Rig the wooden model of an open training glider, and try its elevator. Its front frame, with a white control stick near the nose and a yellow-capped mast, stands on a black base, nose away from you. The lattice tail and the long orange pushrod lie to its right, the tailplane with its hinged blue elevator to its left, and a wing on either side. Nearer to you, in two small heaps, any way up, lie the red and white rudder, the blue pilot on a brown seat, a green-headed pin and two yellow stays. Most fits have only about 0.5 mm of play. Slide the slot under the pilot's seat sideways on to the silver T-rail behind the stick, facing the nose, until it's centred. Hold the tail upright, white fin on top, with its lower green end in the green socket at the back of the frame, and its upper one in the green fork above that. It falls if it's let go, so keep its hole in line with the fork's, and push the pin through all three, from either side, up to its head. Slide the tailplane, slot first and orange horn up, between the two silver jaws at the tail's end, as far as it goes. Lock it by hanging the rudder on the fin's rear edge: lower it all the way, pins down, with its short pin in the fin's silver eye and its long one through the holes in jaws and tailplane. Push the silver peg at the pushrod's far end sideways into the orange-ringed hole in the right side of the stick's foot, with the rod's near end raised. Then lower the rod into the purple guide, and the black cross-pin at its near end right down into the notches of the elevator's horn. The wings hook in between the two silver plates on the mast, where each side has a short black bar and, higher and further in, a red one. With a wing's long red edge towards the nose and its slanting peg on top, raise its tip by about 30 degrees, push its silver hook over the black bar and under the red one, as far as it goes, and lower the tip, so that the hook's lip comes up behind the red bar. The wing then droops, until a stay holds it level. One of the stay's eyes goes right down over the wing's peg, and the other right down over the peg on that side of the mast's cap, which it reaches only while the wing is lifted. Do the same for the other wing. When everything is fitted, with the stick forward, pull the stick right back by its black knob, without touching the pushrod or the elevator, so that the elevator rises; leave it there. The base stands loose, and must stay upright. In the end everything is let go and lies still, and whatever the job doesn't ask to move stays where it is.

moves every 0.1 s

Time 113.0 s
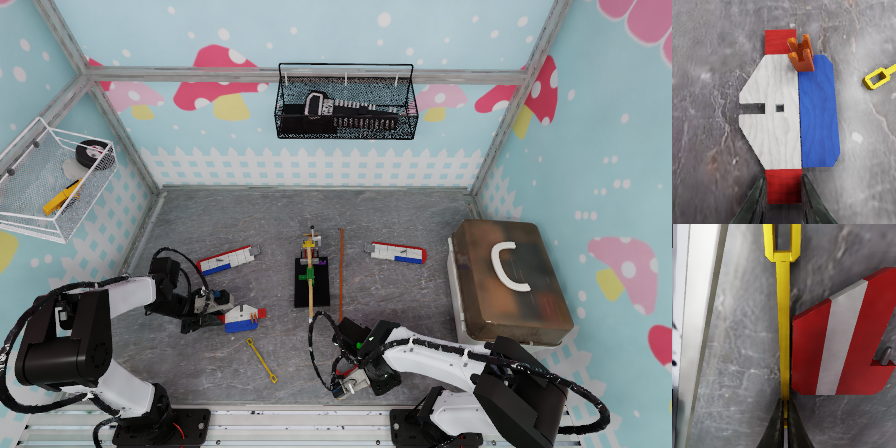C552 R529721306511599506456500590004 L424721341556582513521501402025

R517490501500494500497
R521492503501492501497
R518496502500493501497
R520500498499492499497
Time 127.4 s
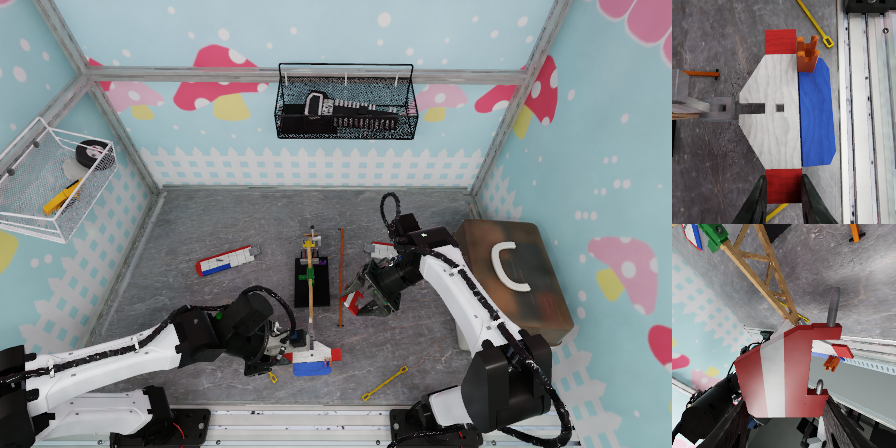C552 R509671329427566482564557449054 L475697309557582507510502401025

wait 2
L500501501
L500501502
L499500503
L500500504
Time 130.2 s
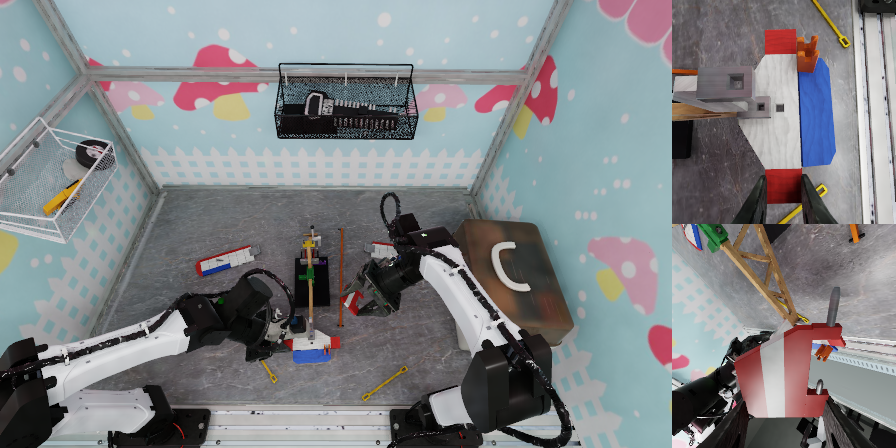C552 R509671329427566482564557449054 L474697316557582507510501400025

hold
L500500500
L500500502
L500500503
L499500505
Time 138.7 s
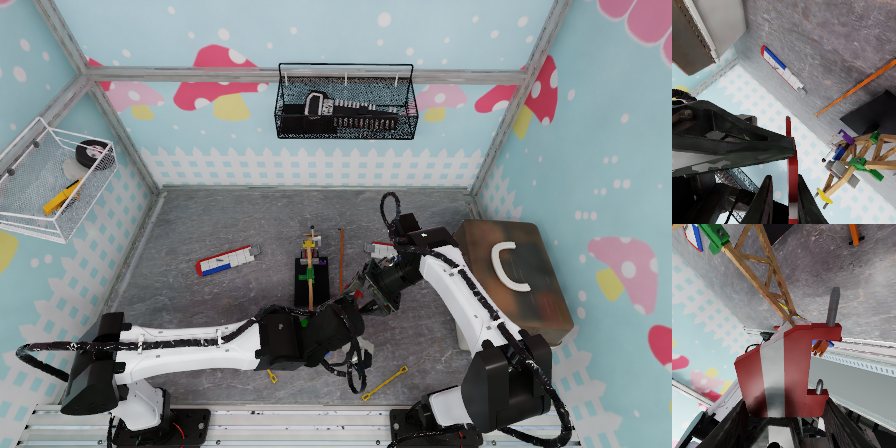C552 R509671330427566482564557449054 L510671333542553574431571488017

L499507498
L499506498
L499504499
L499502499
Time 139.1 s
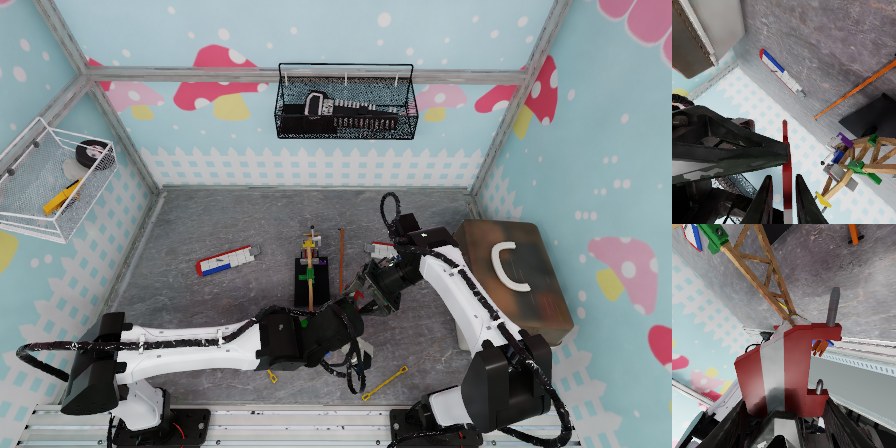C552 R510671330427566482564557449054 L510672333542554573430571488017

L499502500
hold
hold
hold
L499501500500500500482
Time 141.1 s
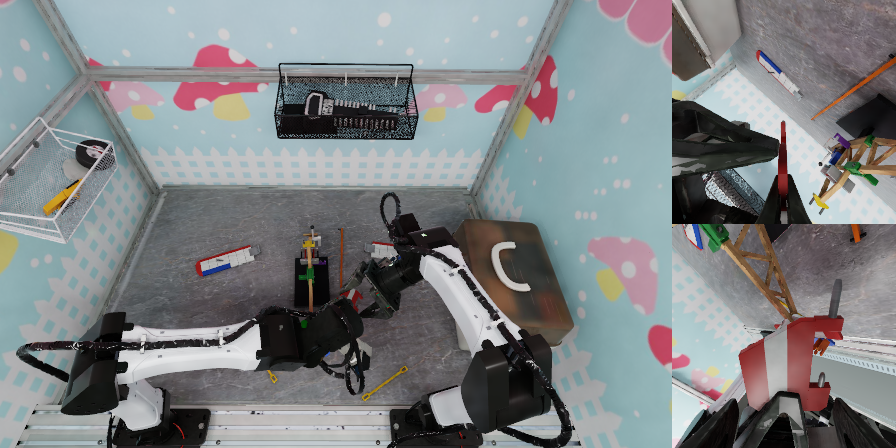C552 R509671329427565481564557449069 L509674333542554573430570488004

R505497499500499499500 L501497500
R507495500 L501497500
R508494502 L501497500
R510494502 L501497500
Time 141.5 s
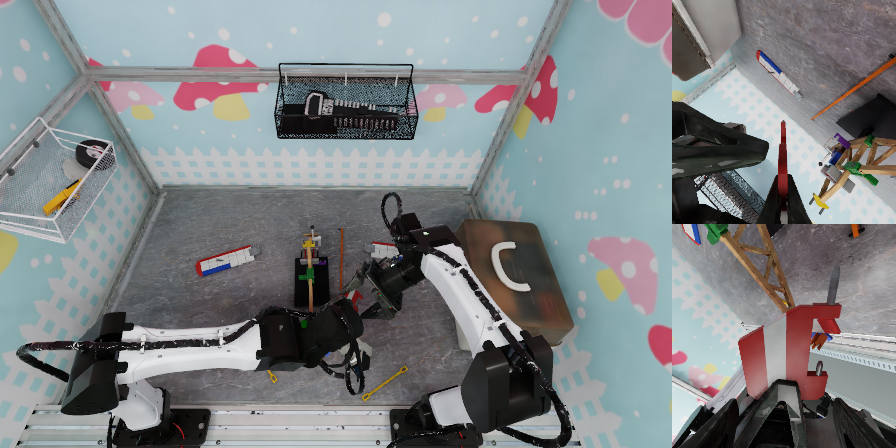C552 R510670328427565480565557450069 L509674333542554573430570488004

R510495501499500499500 L501497500
R515491500 L501497500
R520485501498499499500 L501497500
R523483508499501499500 L501497500
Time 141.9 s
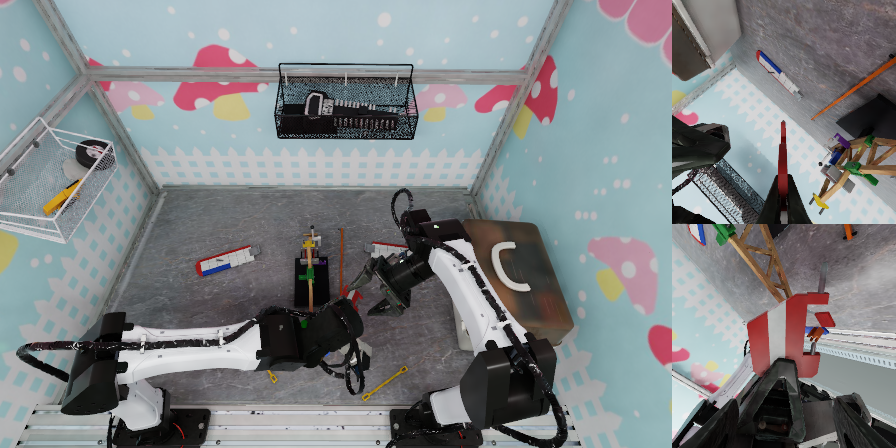C552 R515665329427566481565558451069 L509674333542554573430570488004

R522484512499502499500 L501497500
R515491508 L501497500
R509497503 L501497500
R505502499497500498500 L501497500
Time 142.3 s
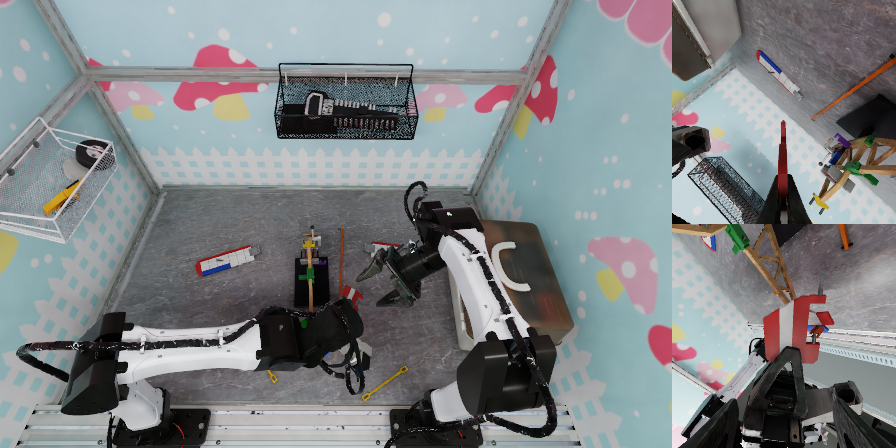C552 R518661331426565483564559451069 L509673333542554573430570488004

R504503500497500498500 L500497500
R504503502
R504503503
R504503503
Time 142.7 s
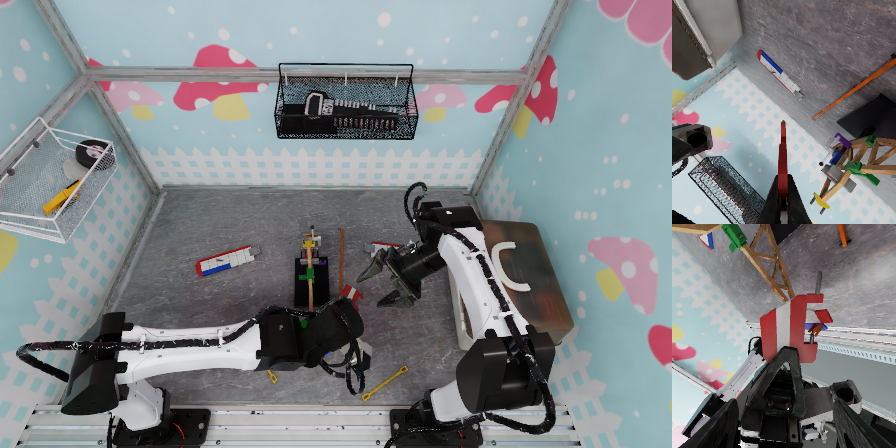C552 R519661331426565482564558450069 L509673333542554573430570488004

R503503502
R502502500
hold
hold
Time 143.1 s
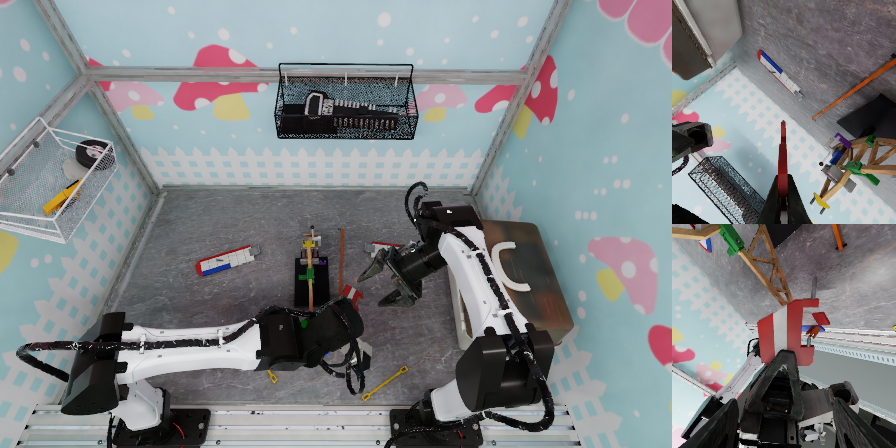C552 R519662332427566482565557450069 L509673333542554573430570488004

hold
hold
R505496505505498501500 L494499501496496496496
R510493511511496502500 L489498501492493493496
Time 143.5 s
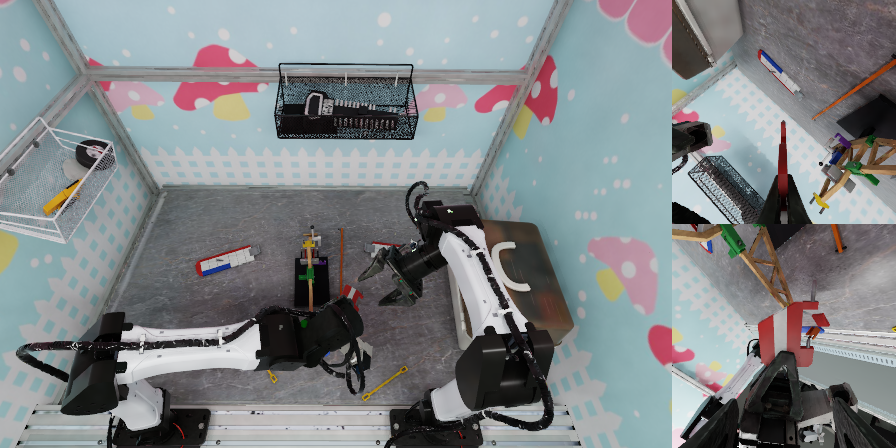C552 R520661333427566483565559451069 L509673333542554573431571487004

R511496508522489504500 L478498499484485486496
R509502500529481506500 L469499499477479481496
R505508493536474506500 L461502496471474478496
R504509491543471507500 L458505493468471477496
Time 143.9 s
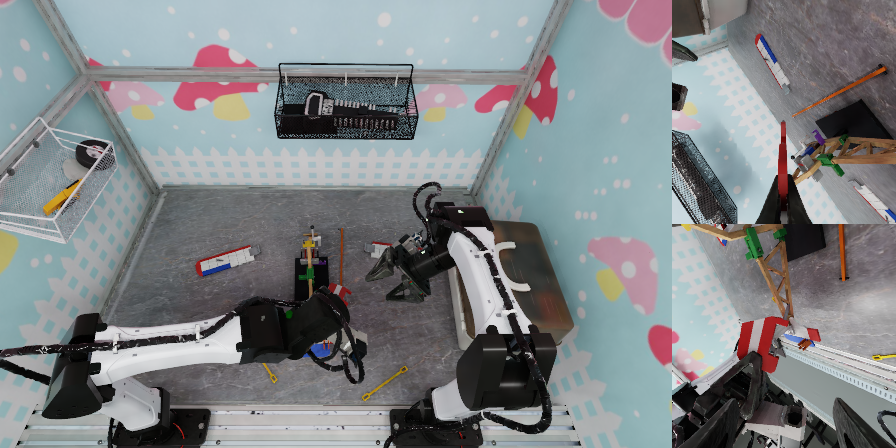C552 R524663334427567487568570477069 L500669334539559571451578462004

R503509493549469508500 L457508489467468477496
R502508496552468508500 L457511487466466478496
R500510498553468508500 L460512485466464479496
R498511498553467507500 L462513483467463479496
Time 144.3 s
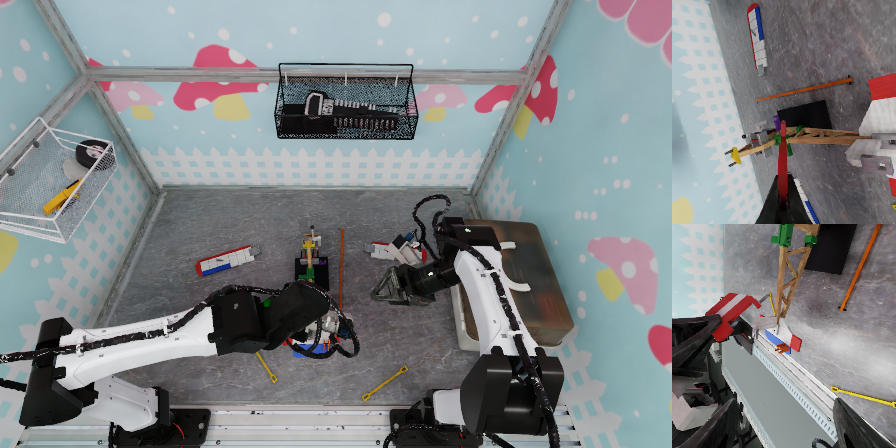C552 R527668330426567494563572528069 L489669331532570564488570430004

R497514498553467506500 L466513481468461480496
R495516498554467505500 L468514480468460482496
R491522498554467504500 L473513481469458483496
R487527497554467502500 L475513481470456485496
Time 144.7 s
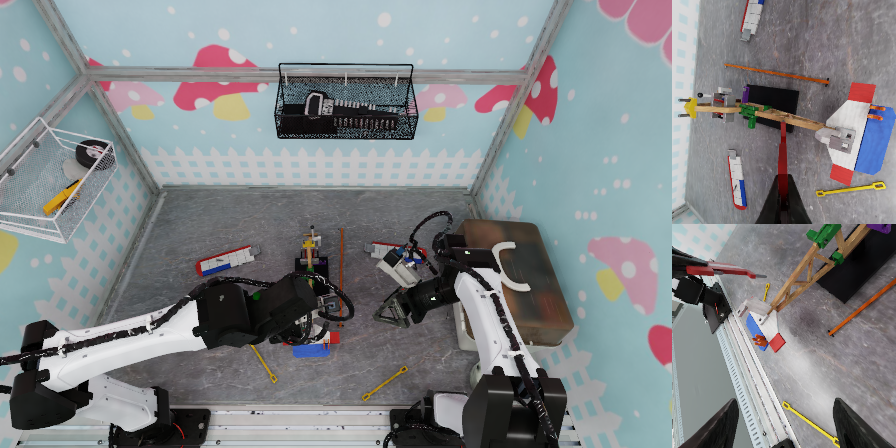C552 R527676327425567500545550574069 L481669327526580555530547417004

R477536496550469501500 L479514480471455487496
R469544495546470499500 L482517480472454489496
R467541497537476500500 L487521480473452492496
R470535502531483500500 L489524480473451494496
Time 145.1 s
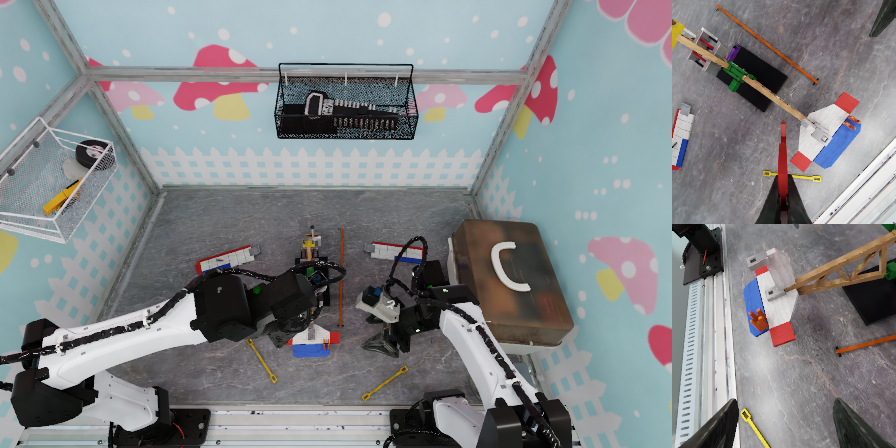C552 R519691320426567500519520596069 L479669323519587545570520432004

R477522509525491502500 L490523480475450496496
R482514509520495502500 L490521479476449497496
R488504511514499503500 L490519479479449499496
R492499510510500503500 L490519478480449501496
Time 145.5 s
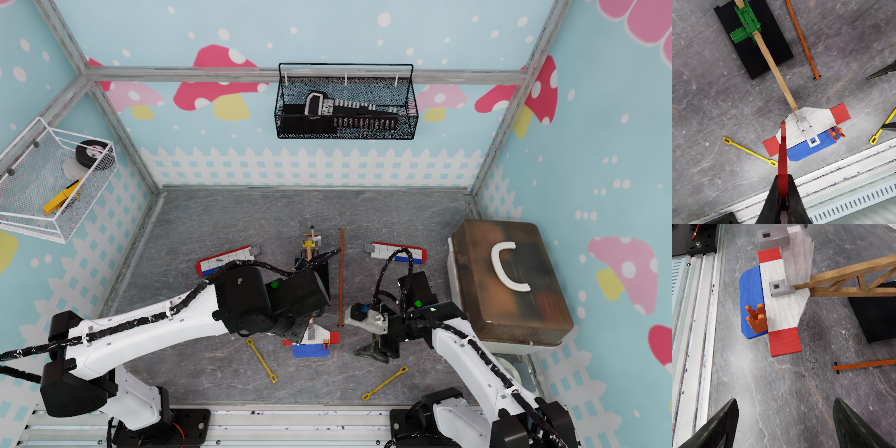C552 R515697321426567505511505599069 L480671320509594534595501470004

R495498508506500503500 L495519478483456503496
R496499504505500502500 L500518479485462505496
R496499502504500502500 L504517483489474507496
R496500502503500502500 L506516486492484508496
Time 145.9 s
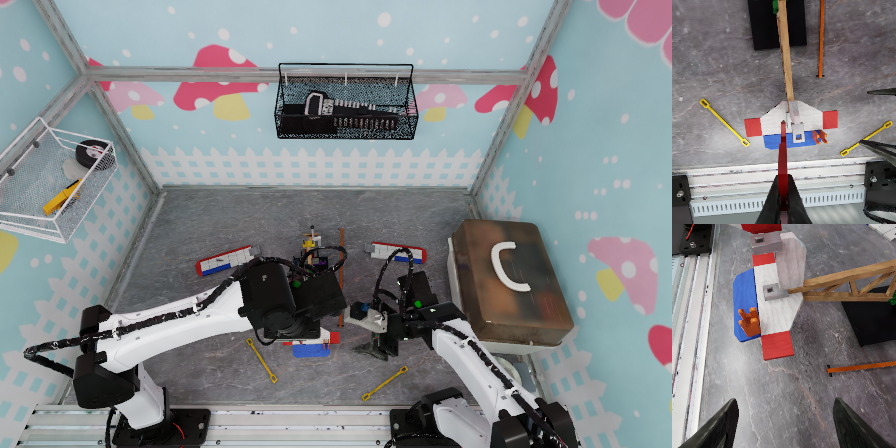C552 R514696322426567507512503599069 L484672317504596527600496502004

R496499501502500502500 L499515488493492508496
R497499501 L494514490494496508496
L491513491495498509496
L491513492496499509496
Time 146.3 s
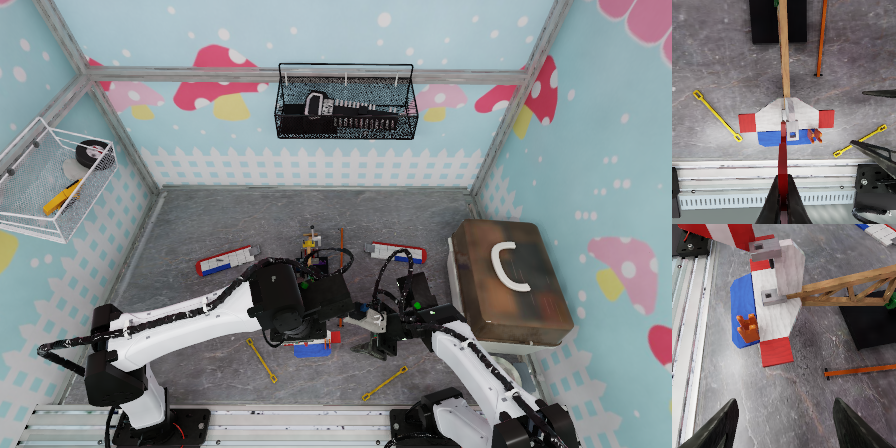C552 R514696322425566508512501599069 L486673316503597525600495508004

L491512492496499509496
L491513492496500509496
L492511494496500508496
L494507496497500505496
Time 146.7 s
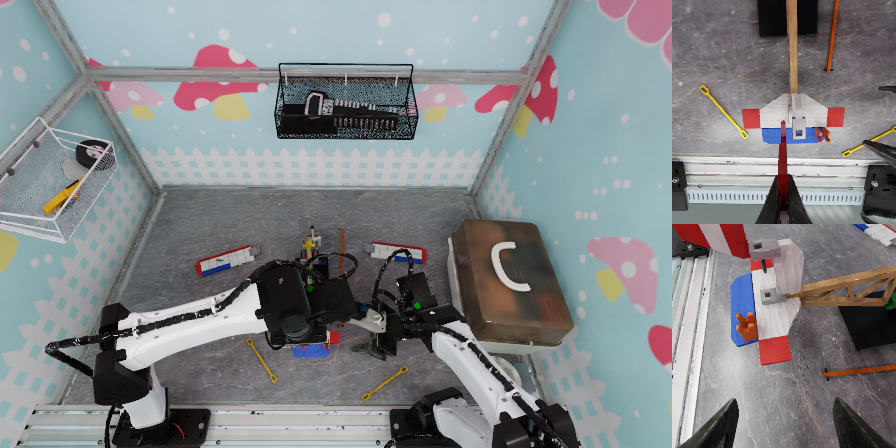C552 R513696322425565509512501599069 L485675315498597523600500509004

L496504497498500503496
L498501499
hold
hold
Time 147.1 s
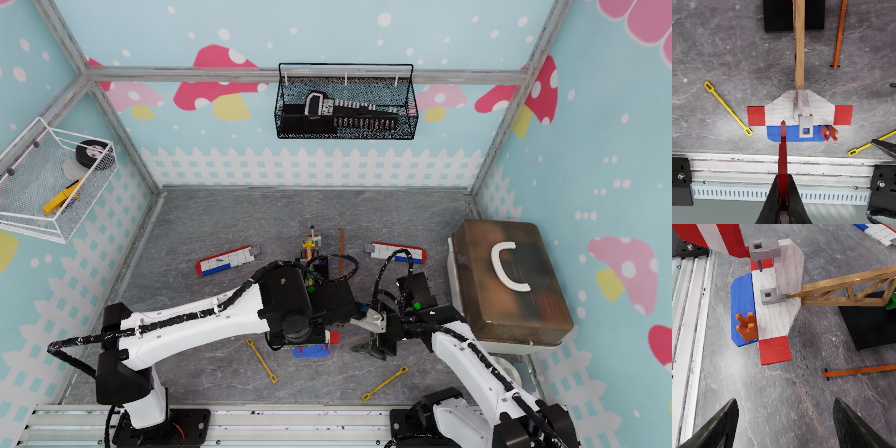C552 R513696322425565509512501599069 L484676314495598521600503509004

hold
hold
L504500500
L506500500
L509499500
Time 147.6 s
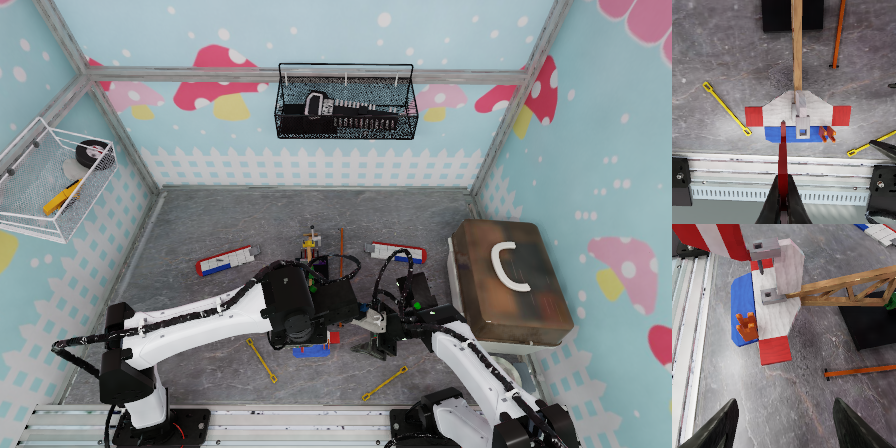C552 R513696322425565509512501599069 L485676314495598521600504509004

L510499499
L510499499
L509499499499501499496
L506499499
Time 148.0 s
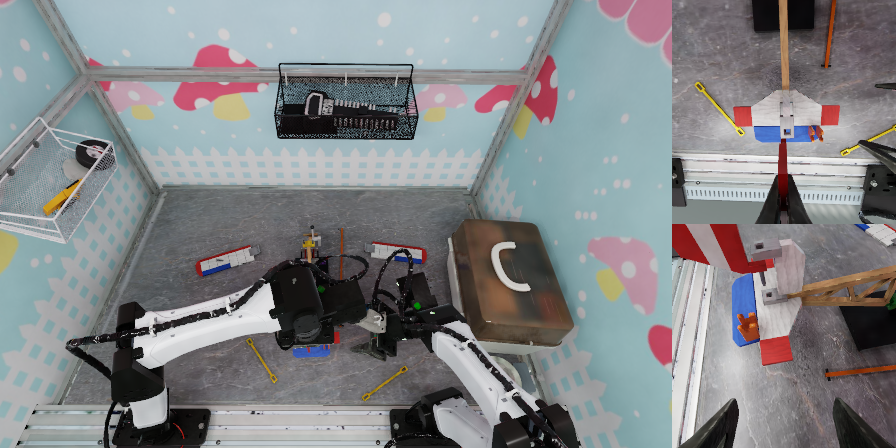C552 R513696322425565508512501599069 L488676314495598521600503509004

L504500500
L502501502
L501502503
L501503503
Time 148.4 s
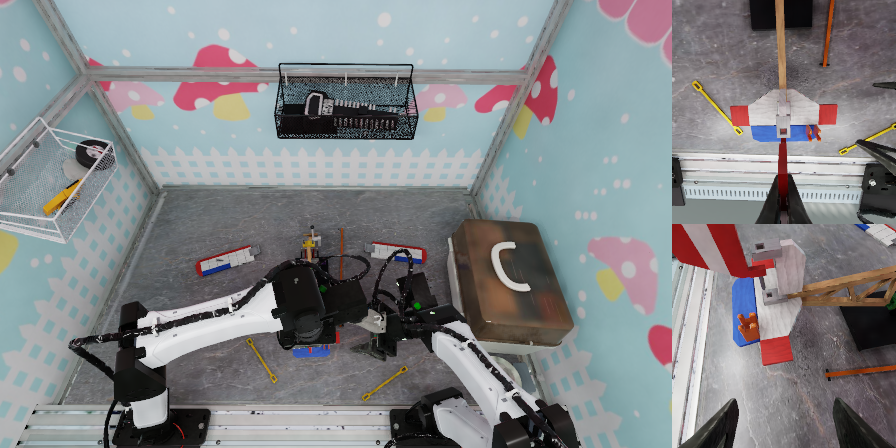C552 R513696322425565508512501599069 L489676314496598520600503509004

L500503504
L500504504501500500496
L500504503
L499504503
L499504503
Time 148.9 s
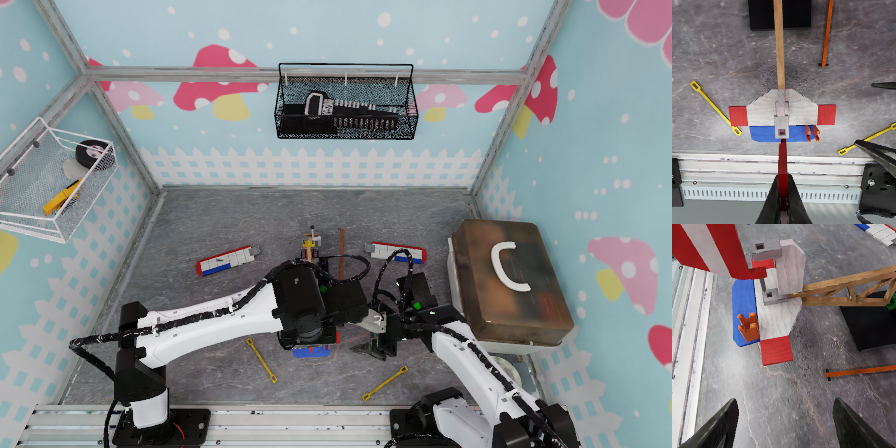C552 R513696322425565508512501599069 L489676314496598520600502509004

L499504503
L499503503
L499503503
L499502502
